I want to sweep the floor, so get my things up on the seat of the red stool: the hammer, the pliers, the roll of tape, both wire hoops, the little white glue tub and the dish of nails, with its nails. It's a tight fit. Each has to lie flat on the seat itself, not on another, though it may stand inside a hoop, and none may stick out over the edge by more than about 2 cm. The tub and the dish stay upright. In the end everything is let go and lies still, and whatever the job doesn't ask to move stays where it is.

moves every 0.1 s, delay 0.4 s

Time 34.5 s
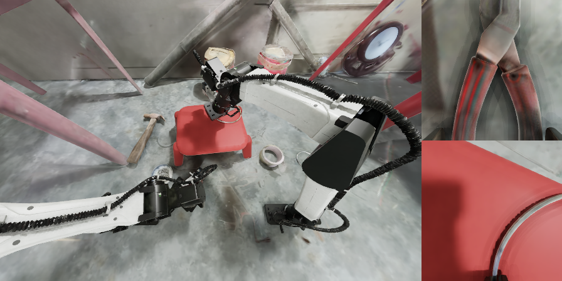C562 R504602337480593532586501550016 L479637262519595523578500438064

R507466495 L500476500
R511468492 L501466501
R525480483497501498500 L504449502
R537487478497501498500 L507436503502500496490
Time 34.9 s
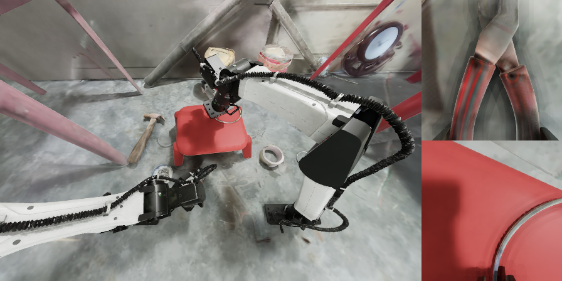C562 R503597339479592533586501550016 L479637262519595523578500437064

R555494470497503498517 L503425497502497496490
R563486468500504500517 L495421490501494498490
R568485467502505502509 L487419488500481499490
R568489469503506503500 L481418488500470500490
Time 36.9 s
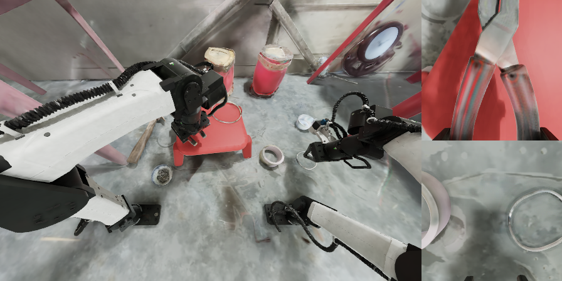C562 R605613291500598519600499503032 L483594315487596525573492568064

R493497505504492502500 L492488502503496503490
R492497505504494503500 L493487501504497503490
R492497504504495503500 L494488502504497503490
R492497504504496503500 L494488502504497503490
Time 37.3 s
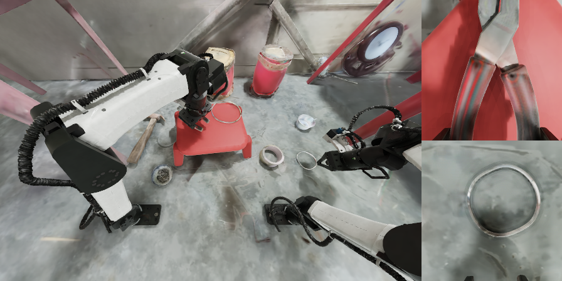C562 R615616286500598519600499506032 L484596327486595527564488576064

R493497503503497502500 L495489502503498503490
R495497502502498502500 L496493501502499502490
R496498500 L497497500
R498498500
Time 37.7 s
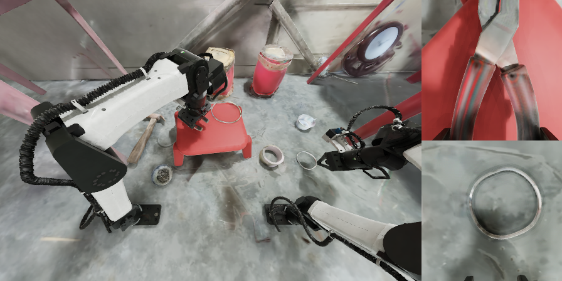C562 R614616287498598520600500510032 L484595327485595528563488577064

R499498500
hold
hold
hold
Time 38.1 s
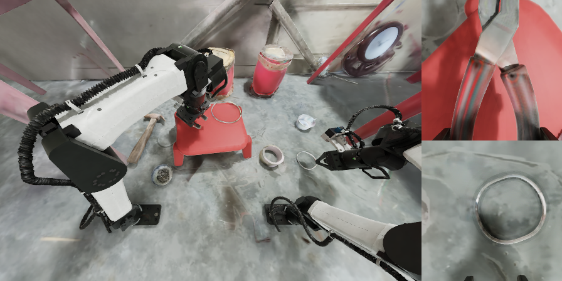C562 R613616288496597522599502511032 L482593327483594529562487578064

hold
hold
hold
R495505504 L501503499498500501490
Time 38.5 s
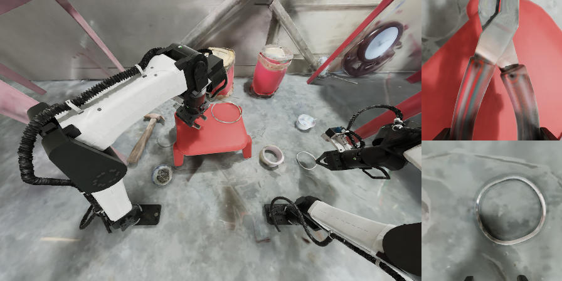C562 R613615288496597523599501511032 L482593327483594529562487578064

R491510510 L500506498497500502490
R486517516501501499500 L499508497495500504490
R485523520501503499500 L498509496493500505490
R491529520502505498500 L498509496492500505490
R499532518503506497500 L497508495492499505490
R506527513502506496500 L496506493493500504490
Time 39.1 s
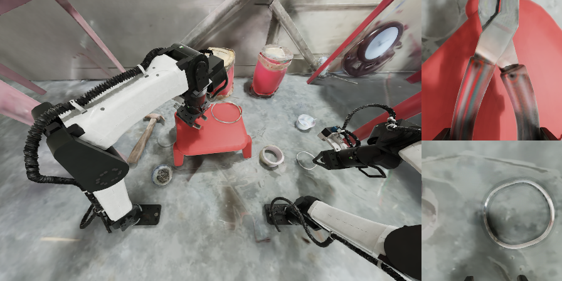C562 R609617290494597522599503515032 L482594327481594528562490578064

R510524511501505496500 L497507493494500503490
R511521510502504496500 L497507493495500502490
R510523507501504496500 L498508494496500501490
R508522505500503497500 L498509494496500501490
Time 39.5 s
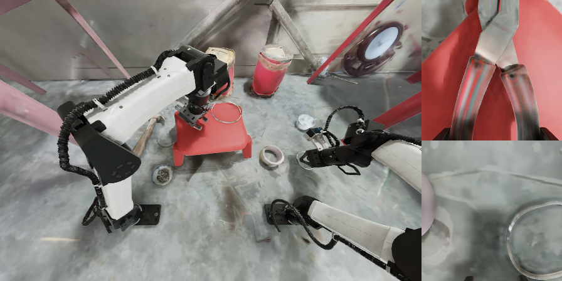C562 R603626293493597522599504515032 L483596328477595523562496578064

R509515505500503497500 L498509494496500501490
R509512506501503497500 L498511494496500501490
R508513504500502497500 L498512494496500501490
R506515502499502497500 L499513495496500501490
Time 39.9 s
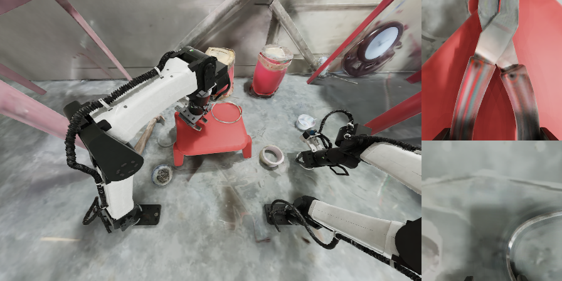C562 R603631294494597523599503513032 L482597327476595522562498578064

R506516501499502498500 L500512496497500500490
R506515502499502498500 L500512497
R507513502499503498500 L500512496
R506510502499503497500 L501509497
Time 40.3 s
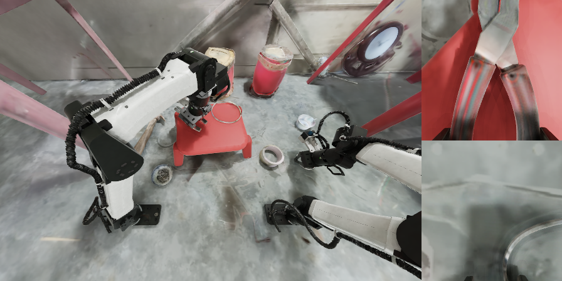C562 R604634295494597524599502513032 L482598327475595521562499578064

R506508501499503497500 L501506497
R506507500499502498500 L501505497
R506506499499502498500 L501506497
R506506499499502498500 L501505497
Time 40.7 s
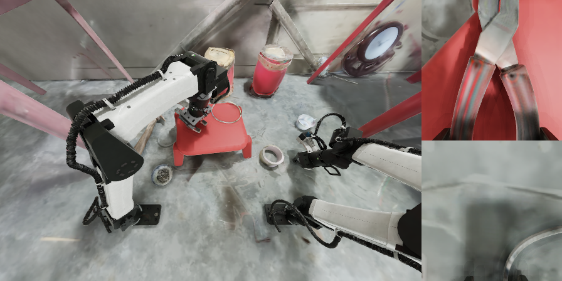C562 R604636296495597524599502513032 L482600327474595520562500578064

R505506499 L501502498
R504504499
R503502500
R502502500
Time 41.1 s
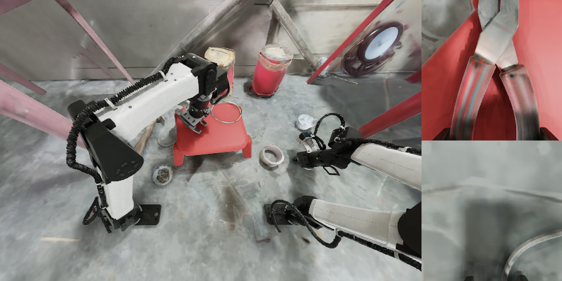C562 R605637296495597525599501513032 L482601326474595519562501578064

R502502500 L499498499
R501502500 L499498499
L499498500
L499498500
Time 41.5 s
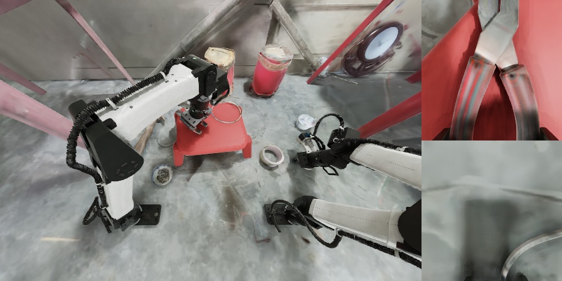C562 R605637296496597524599501512032 L482602326475595518562501578064

L499497500
L499497500
L500497500
R501501499 L500497500
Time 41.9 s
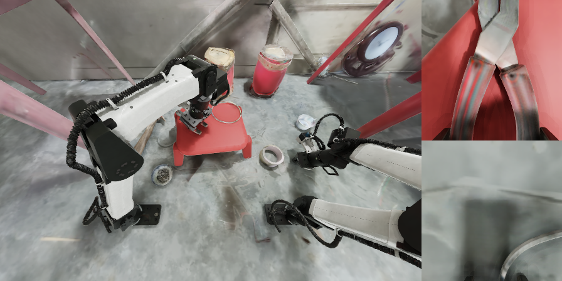C562 R605637296497597525599501512032 L482602326475595518562502578064

R500501499 L499497500
L500497500
L500497500
R500501499 L500498500
R500501499 L500498500
R501501499 L500498500
R501501499 L500498500
R500501499
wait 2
R500501499499500500468 L500500500500500500514
R500501499499500500468 L500500500500500500513
R501501498499500500487 L500495500501500499511
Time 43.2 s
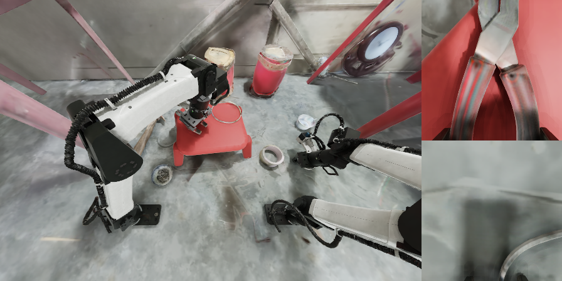C562 R605637296497597525599501512032 L482601326475595518562501578064

R501501498 L500493501502500499500
R501496498 L500488501504500498500
R500491498 L500483501505500497500
R497481498 L501476502507500496500
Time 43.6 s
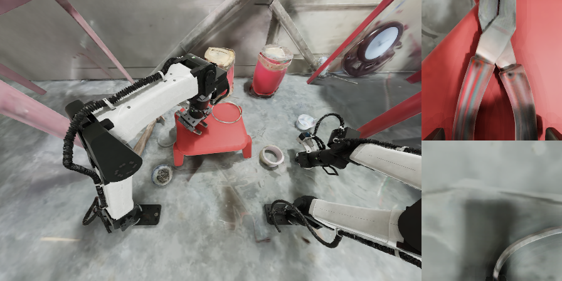C562 R605637297496597525599501512004 L482600326476595519562500578075

R495471499 L501472502509500495500
R484461501 L496474505508501495500
R472455503501498500498 L490476508507502496500
R457451500500494501498 L477486512502510498485
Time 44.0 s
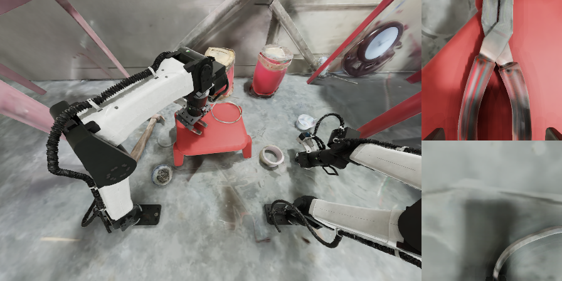C562 R605637296497597524599501511004 L482594326480595523562494578075

R450449496498492502498 L466498516497517501485
R444445495497490502498 L456509517491528505492
R441444493497489502498 L455515518488536505500
R438446490496489501498 L457520518486542506500
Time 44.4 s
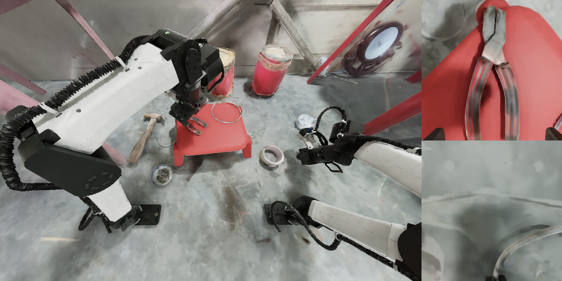C562 R599627298498596526599498516004 L478584326486594531562484577068

R438449488496490501498 L458521517486546506500
R438453488496490500498 L461521516487546507500
R439456489496491500498 L463521515489546507500
R437464490496491499498 L466520515490543506500
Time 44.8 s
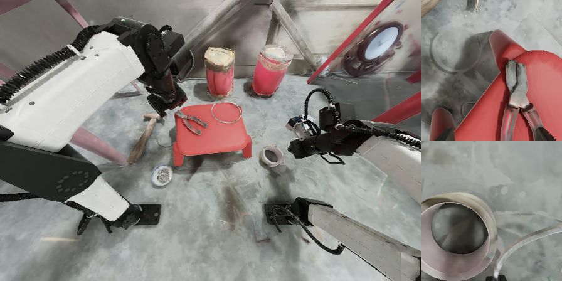C562 R579611301492596527594498533004 L458585330486596525578496562060

R437469491496491499498 L468521516491541506500
R436475492497491499498 L473520516493536505500
R435477495498490499498 L478522514494531505500
R434482497499490499498 L483523513495527504500
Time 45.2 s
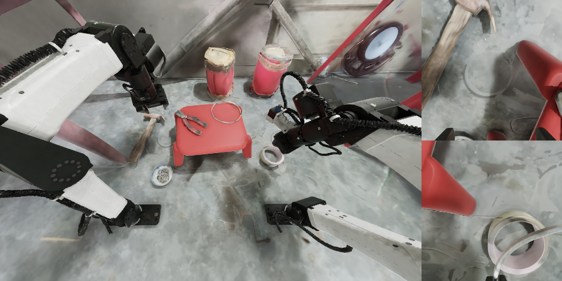C562 R555597301487596524587499550004 L442589334486597517595509529060

R433486498499489499498 L484522514496523504500
R434491498499489499498 L486520514497518503500
R435495499500489499498 L488519514498513502500
R442498499500491499498 L491519512498510501500
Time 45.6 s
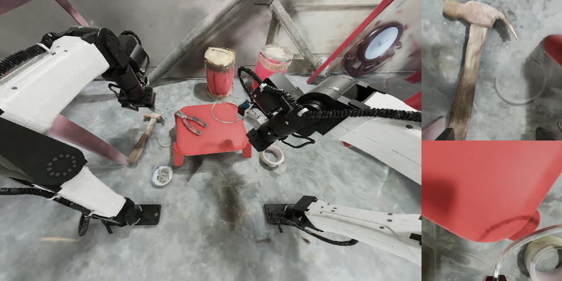C562 R531592300484597520577500563004 L431592336484597516599516500060

R448499499500493499498 L492520511498507501500
R456499499500496500498 L494519511498506500500
R461498499501498500498 L494519511498505500500
R478496498 L497518510498504500500
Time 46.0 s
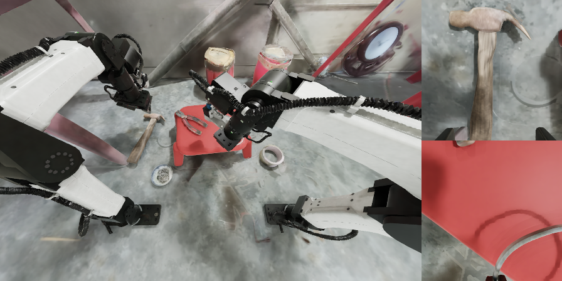C562 R507593300482597517568500574004 L426594338483597517597519488060

R491493498 L500518508498503499500
R501492498 L502519507498503499500
R502491499 L502518507498502499500
R502491498 L502516507
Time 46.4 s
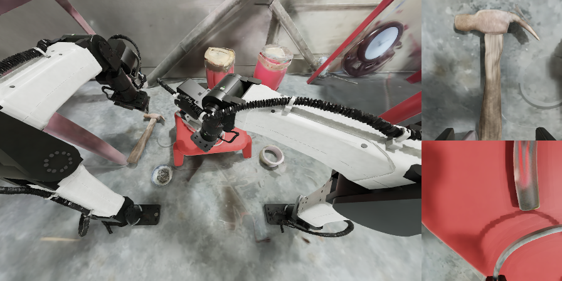C562 R492596300481597516564500577004 L423594339483597517597520485060

R502491498 L502515508
R502492498 L502515506
R502496498 L502514504497501499500
R501498497 L502511502497501499500
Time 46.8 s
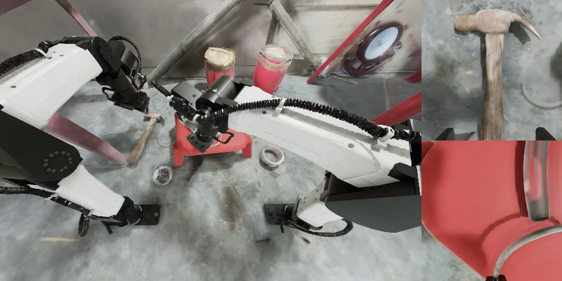C562 R492595300481597516565500576004 L423595339483597517597520483060

R501499498 L502506501
L502501500
hold
hold
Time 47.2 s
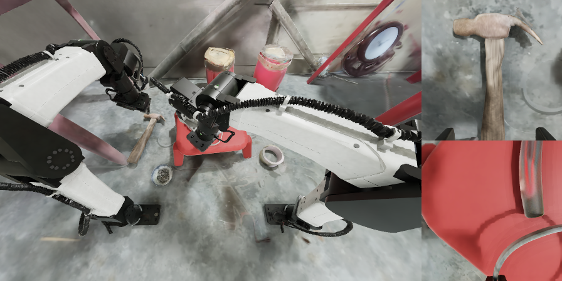C562 R493594300482597517565499576004 L423598341483597516596520482060

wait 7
R500501499 L497508497
R501503499 L494516494
R502506498 L490527489
R503509497 L488528489
R502512497 L488523494507501500500
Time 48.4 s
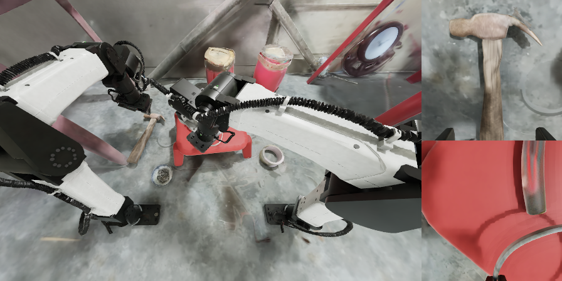C562 R493594300482597516565499576004 L423599341483597516596519482060

R500510498501501501498 L490519501510502499500
R498508500501501502498 L491519508511502499500
R497506500502501503498 L493521511510502499500
R498505501502501503498 L495512512509502500500
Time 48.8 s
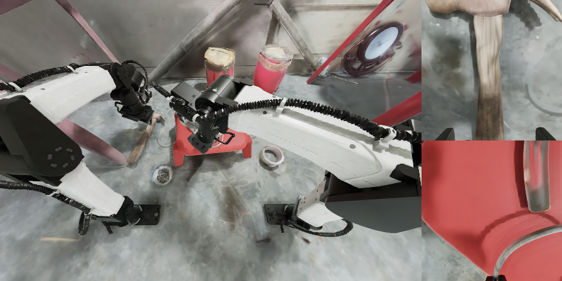C562 R494597299485598515565499576004 L420614334483598506596518481060

R498504500502500503498 L497510513508502500500
R498502501502500503498 L497511512507502500500
R498502500502500503498 L496514508505501500500
R498502500502500503498 L496516506503500500500
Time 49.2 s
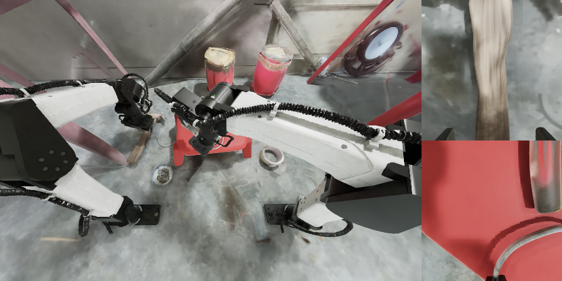C562 R494600299485598514565499576004 L417623333484598510596518481060

L498512506
R499500500 L499511505
R499500500 L499510503
R499501500 L498511502
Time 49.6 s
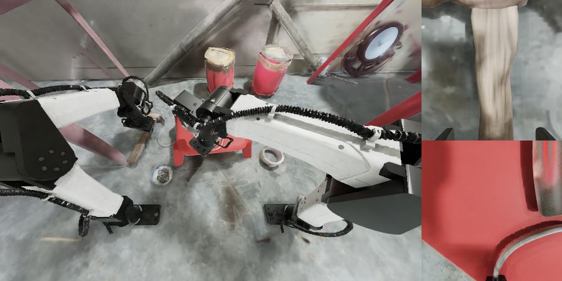C562 R494602299485598515565499576004 L416626335483598514596519481060

L498512501
R499501500 L498513501
R499501500 L498511502
R500501499 L499508502
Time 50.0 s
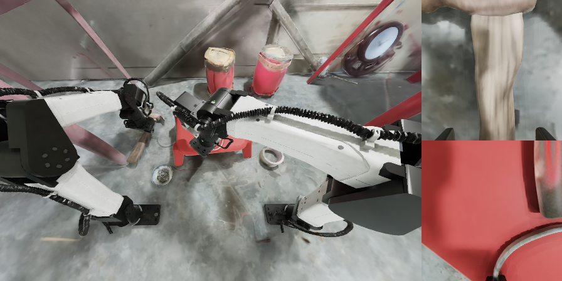C562 R494602299484598515565499576004 L415629336483597515596519481060

L499505502
L500504501
L500504500
L499503499
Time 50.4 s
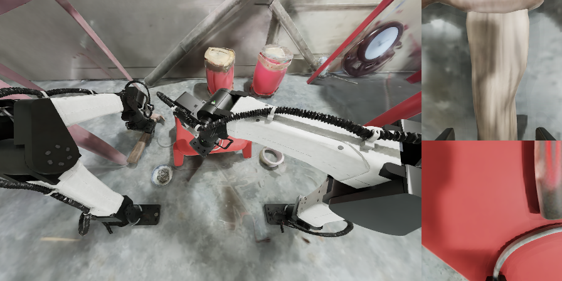C562 R494602299484597515565499576004 L415632336483597515596519481060

L500503499
hold
hold
hold
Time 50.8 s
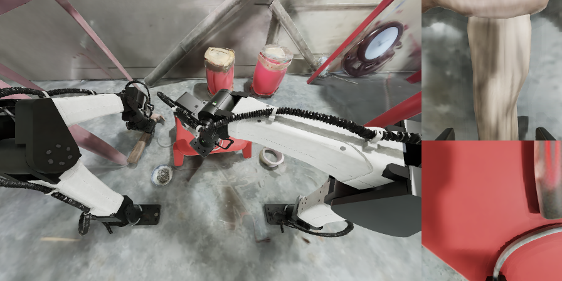C562 R494602299483597516565499576004 L415632336483597516596519481060

hold
hold
R500501500499500499514 L500500500500500500460
R500501500499500499514 L500500500500501500460
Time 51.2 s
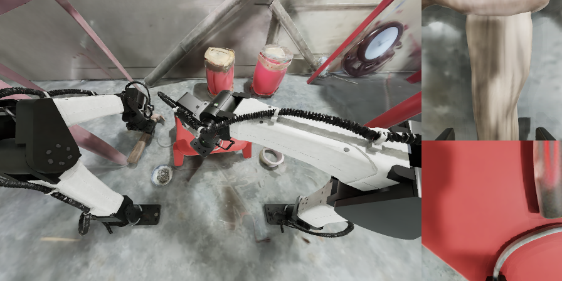C562 R494602299482597517565499576004 L415632336484597516596519481060

R499496499499500500511 L500500500500501500460
R499491499 L500499500500500500466
R499482499 L499492500500500500466
R498473499 L499485500500500500466
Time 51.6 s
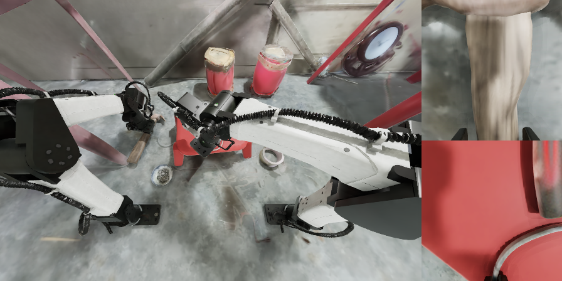C562 R494602299482597517566499576015 L415633336484597516596519481035

R502469499 L499477500
R506471497498500498500 L499468501
R522482494497501496500 L499451501
R535491493496503496500 L499435505503500501490
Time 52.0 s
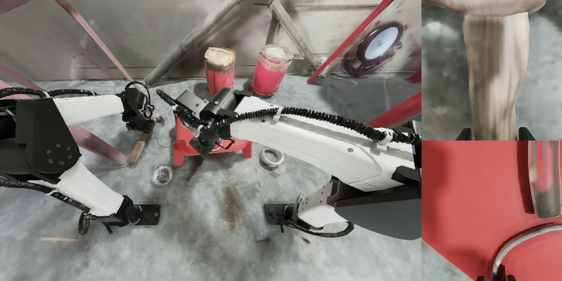C562 R493597300480596519566499575016 L415633336484597516596519481036

R553499493497508497520 L498418510506500501490
R566500494499513499520 L498407512508500502490
R573502496501518502511 L502403512509501502490
R573505499503522503500 L507404508509502502490
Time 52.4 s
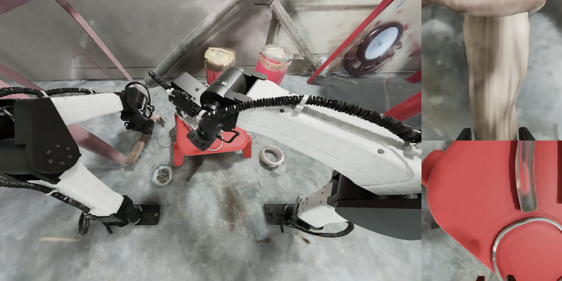C562 R495590299480596519566499575016 L416629333486599509597516479036

R570509503505523504500 L520411504508510502490
R567511505506523504500 L533418502506518502490
R563512506506522503500 L543429499506527503490
R560512506506521503500 L546439498505532503490
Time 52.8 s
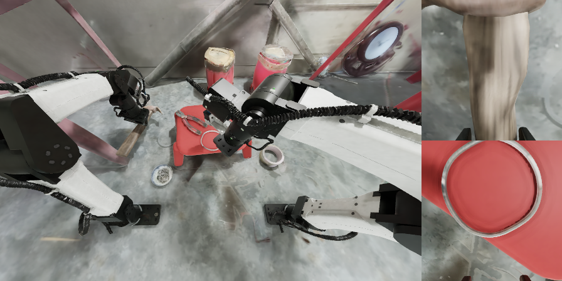C562 R519592295485597519577499564036 L416611339486598512596516479036

R556511506506519502500 L544451496505534503490
R554512505505518501500 L542455496505534502490
R550511504505515501500 L543459496506535502490
R547511504505513500500 L546460497507535501490
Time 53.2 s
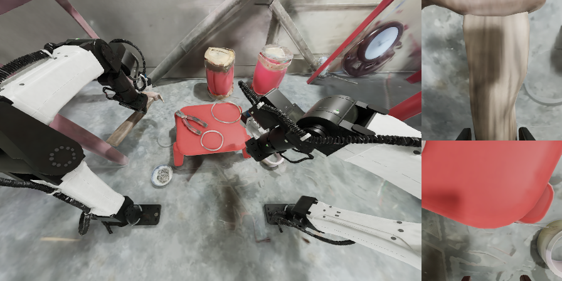C562 R542597294488596526590500543036 L427595341488598517590518459036

R539509504504509500500 L548463496508536500490
R531507504504506501500 L549465495508536499490
R525506504503503501500 L549467494509536498490
R523506503503502501500 L550468494509536498490
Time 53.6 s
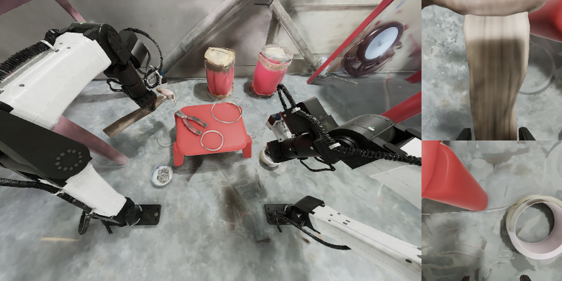C562 R561602293494595531598499521036 L440589339492598519570519431036

R518505503 L551469494510536497490
R514504504502498502500 L552469494510536496490
R510503504502497502500 L552471492510536495490
R508502504502496502500 L553472492510536494490
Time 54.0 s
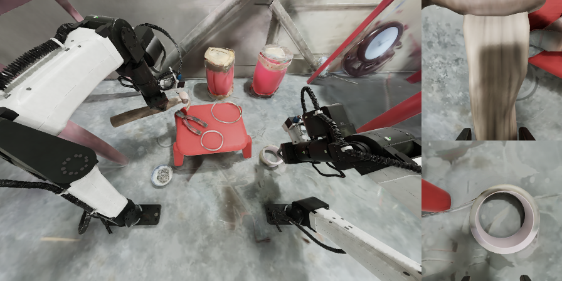C562 R572605293499594534599498510036 L454587336499598520541519411036

R506502504502496502500 L554473491510537494490
R505501504502496501500 L556474492511537492490
R504501504502497501500 L556475491511537491490
R503500504502497502500 L556476491511537490490
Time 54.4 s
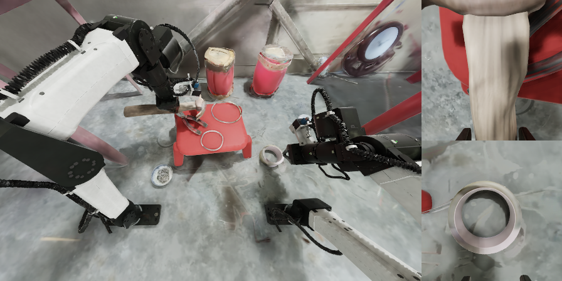C562 R577606293499594534600498508036 L468586333506598519507519402036

R502500504502498502500 L558477491511537489490
R501499504502497502500 L559478492511537489490
R499499504502497502500 L561481490510534488490
R499499504502498502500 L562483488509531487490
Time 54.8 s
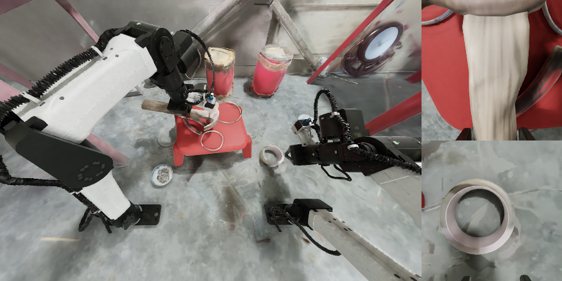C562 R579607292499594534600498509036 L482588328513598515472518406036

R498499504502498502500 L556485488509523487490
R499499504502498501500 L551485489508516488490
R499499504 L537479495508509488490
R499499503 L525477499506505489490
